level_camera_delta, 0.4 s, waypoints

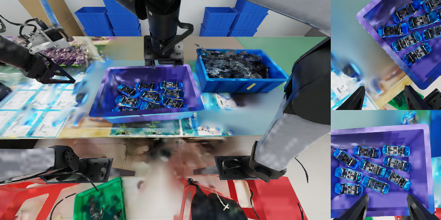R -3 207 321, 0 88 47, 100 -2 2, 63. L -346 233 292, 29 89 36, 79 -1 -61, 64. Camera 458, 1 84 55, 100 -1 0

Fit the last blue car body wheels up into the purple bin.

done
